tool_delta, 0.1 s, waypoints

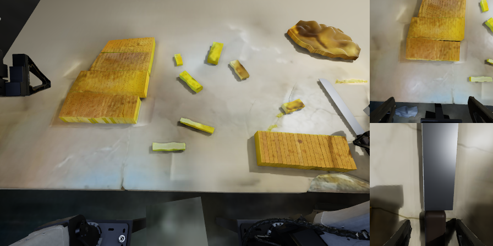R 580 543 204, -5 97 25, 98 0 20, 59. L -307 252 208, -2 88 47, 100 1 3, 93. Camera 557, -1 89 45, 100 1 0

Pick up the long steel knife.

R500499499502499501457 L499507505494498499500
